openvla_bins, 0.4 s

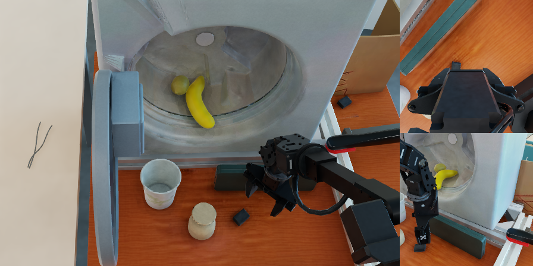R 111 113 870, -11 58 80, 75 58 -31, 47. Camera 842, 9 -58 -81

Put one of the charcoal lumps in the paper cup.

114 132 139 128 142 146 208
